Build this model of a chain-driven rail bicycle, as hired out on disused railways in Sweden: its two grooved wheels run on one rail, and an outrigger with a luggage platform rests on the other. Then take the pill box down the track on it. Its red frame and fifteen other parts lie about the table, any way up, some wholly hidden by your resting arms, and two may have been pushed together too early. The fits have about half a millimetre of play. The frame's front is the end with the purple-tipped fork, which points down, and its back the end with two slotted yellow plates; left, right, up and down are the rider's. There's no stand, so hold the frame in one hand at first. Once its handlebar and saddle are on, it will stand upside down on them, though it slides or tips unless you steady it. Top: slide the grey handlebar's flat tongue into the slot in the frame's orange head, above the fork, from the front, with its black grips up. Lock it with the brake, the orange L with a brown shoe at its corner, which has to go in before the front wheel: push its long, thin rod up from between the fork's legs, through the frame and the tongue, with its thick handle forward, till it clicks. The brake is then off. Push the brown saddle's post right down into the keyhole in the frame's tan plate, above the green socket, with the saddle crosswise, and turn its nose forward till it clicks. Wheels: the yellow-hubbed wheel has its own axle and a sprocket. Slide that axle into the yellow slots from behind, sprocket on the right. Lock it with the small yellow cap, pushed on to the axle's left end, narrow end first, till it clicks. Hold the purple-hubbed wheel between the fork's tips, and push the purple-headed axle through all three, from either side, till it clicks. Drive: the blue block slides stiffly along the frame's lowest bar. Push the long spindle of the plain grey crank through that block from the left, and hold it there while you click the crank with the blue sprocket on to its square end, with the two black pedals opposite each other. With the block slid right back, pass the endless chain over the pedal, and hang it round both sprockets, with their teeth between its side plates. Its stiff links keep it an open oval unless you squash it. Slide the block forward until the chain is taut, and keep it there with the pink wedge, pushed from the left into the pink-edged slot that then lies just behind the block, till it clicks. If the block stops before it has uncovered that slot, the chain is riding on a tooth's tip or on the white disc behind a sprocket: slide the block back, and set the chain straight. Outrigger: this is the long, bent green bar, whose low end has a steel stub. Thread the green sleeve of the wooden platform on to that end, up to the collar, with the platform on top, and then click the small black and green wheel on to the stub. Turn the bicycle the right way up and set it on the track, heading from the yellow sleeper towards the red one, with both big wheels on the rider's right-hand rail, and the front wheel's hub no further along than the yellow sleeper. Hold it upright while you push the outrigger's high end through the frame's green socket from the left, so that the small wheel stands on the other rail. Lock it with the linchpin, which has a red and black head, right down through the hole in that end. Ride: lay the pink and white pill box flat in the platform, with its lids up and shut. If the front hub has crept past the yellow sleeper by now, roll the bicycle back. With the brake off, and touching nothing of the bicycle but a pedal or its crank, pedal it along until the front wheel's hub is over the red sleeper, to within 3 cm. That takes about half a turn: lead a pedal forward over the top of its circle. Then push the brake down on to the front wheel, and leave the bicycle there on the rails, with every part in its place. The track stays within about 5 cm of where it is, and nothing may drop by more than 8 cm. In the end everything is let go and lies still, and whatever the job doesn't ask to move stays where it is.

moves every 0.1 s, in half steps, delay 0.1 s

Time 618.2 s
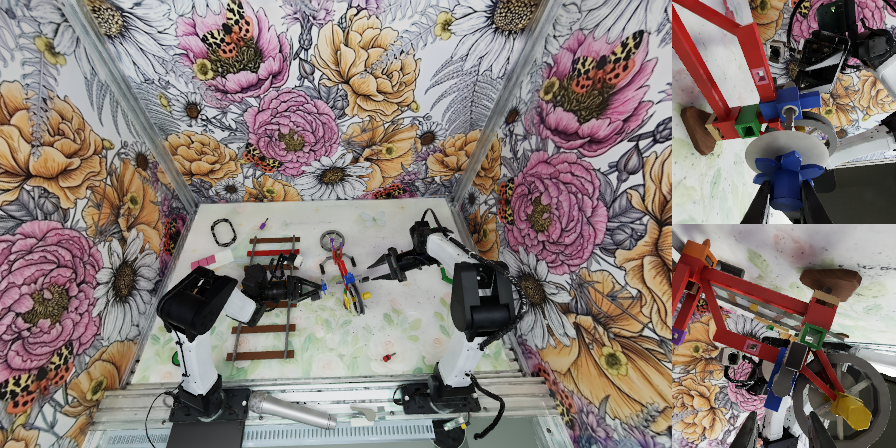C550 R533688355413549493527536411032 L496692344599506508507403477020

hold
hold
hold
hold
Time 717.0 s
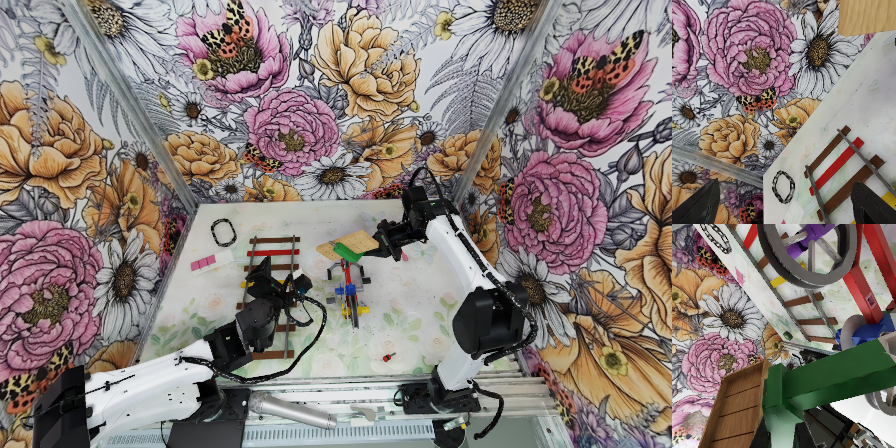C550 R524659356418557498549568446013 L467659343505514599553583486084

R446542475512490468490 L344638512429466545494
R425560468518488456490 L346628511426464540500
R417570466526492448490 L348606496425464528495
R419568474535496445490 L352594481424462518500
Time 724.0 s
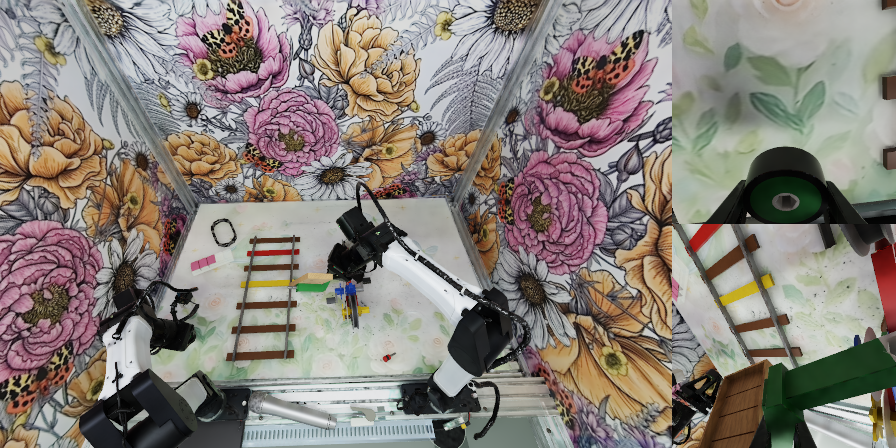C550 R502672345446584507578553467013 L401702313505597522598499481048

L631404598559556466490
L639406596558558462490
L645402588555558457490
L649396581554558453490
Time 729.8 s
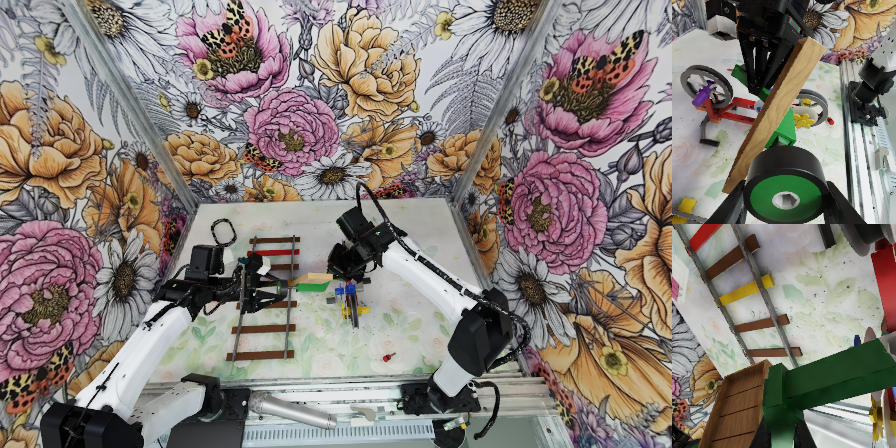C550 R502672345446584507578553467013 L473662328591538516523486404048

L510506508
L506506509
L505504511505496503490
R496496501 L505502511505496503490
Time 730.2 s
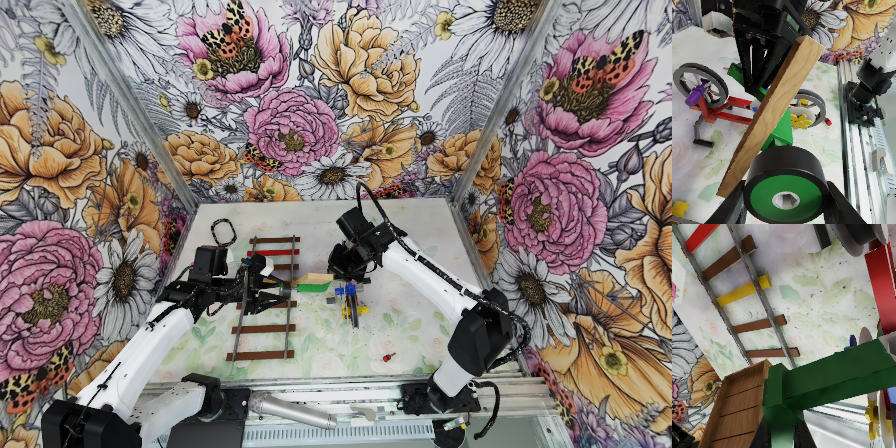C550 R503673345448585507579551467013 L475663327591538515522484404048

R494496502 L505500511507496502490
R492494502 L503500510507496502490
R492494500 L502500508507498502490
R492494500502496506490 L502498508507498504490
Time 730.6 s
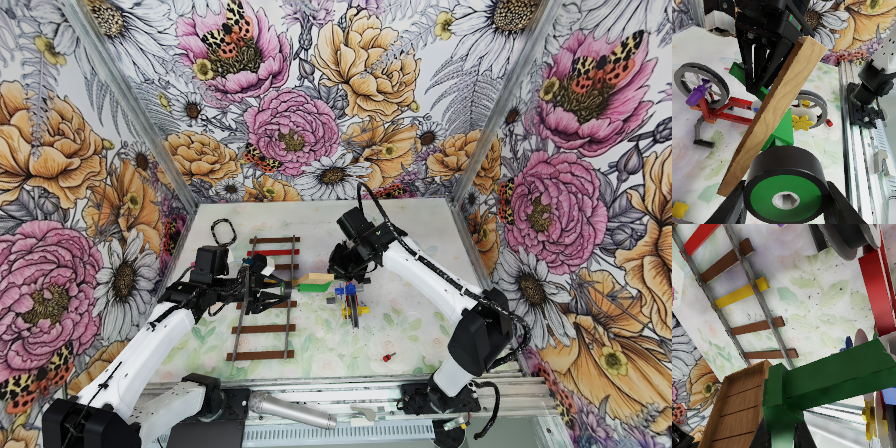C550 R503673345448585507579551466013 L475664328591538515523484404048

R492494500502496506490 L502498508507498504490
R489494499502496506490 L500498506505498503490
R489494499502496506490 L499498504
R489494497502496506490 L499498504
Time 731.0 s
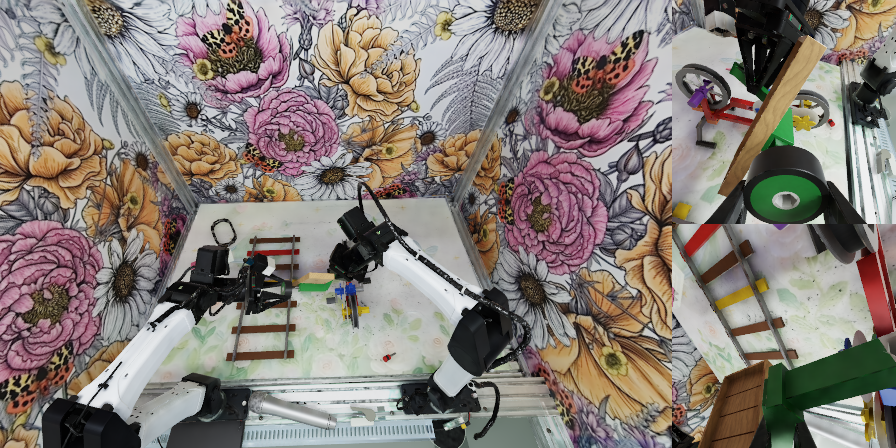C550 R504673345448585507579551466013 L476664328591538516523485404048

R489494497502496506490 L493496504
R489494499502496506490 L486494502
R489494497502496506490 L479492499
R489494497502496506490 L474490496
R493496498 L474486494
L481484492
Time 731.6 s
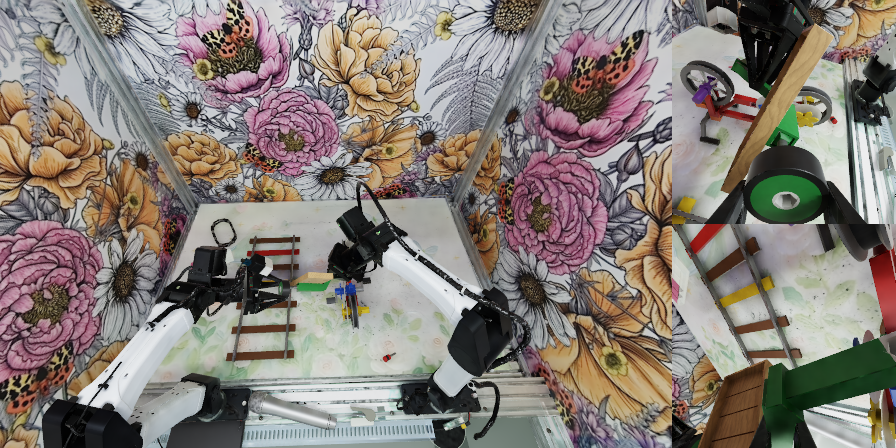C550 R502672345446584507578553468013 L474664328590539517524486404048

R506502498 L487484491
R510506499 L490486492
R511506501500502494490 L492486494
R511506501500504494490 L493484496
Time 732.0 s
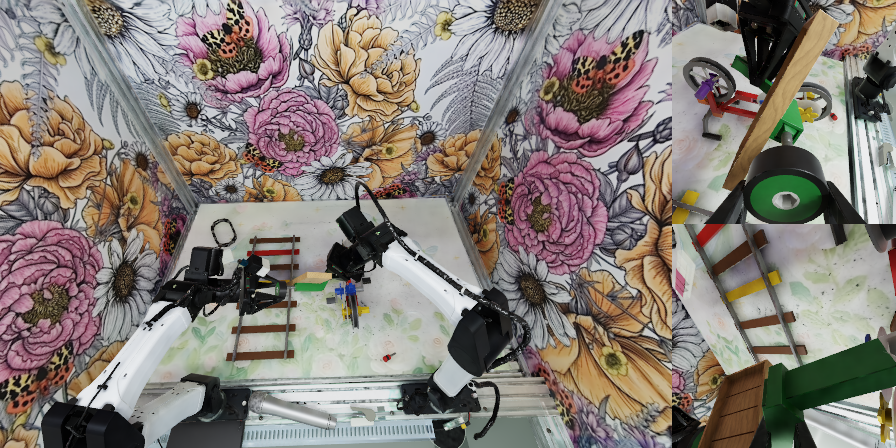C550 R501672345444582506577555469013 L472664328590540517524486404048

R511506501500504494490 L499484498
R513508501500504494490 L502484499
R511506501500504494490 L506486500
R511506501500504494490 L507486502
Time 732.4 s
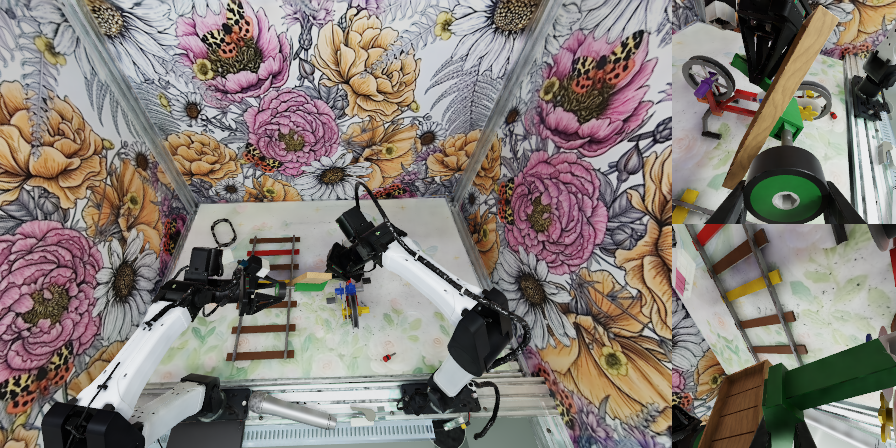C550 R501672345444582506577555469013 L472664328590540517524486404048

R511506501500504494490 L507488502
R510506499 L502490501
R508504498 L498492501
R505502497 L498494501
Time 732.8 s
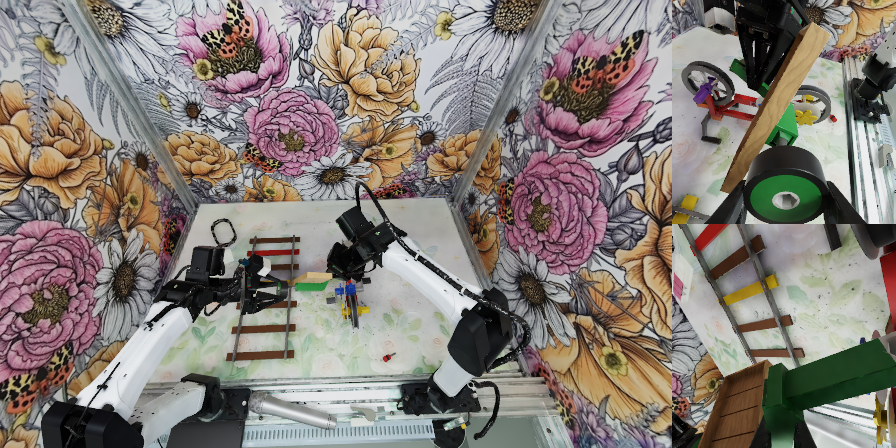C550 R502672345446584508578554468013 L473664328591539517523487404048

R503502497 L498494499
L498494499
L498494499
L498494499
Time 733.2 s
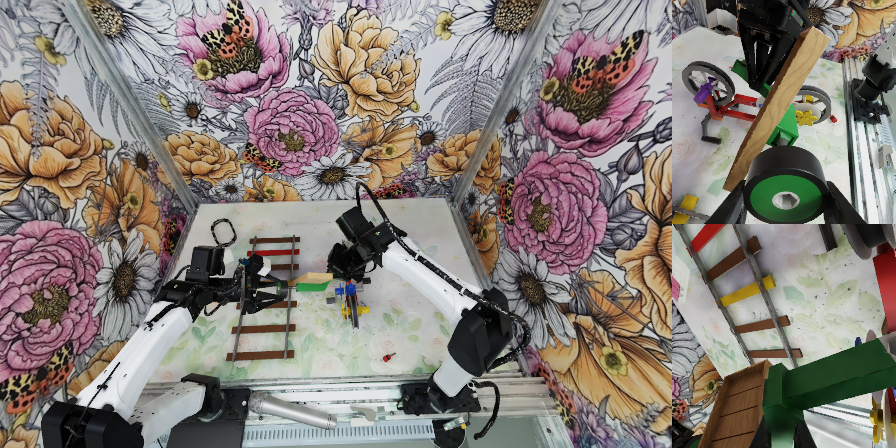C550 R502673345446584507579553468013 L473663328591539517524487404048

L498494499
L499494498
L499494498
L499494498
L499494498
L500494500
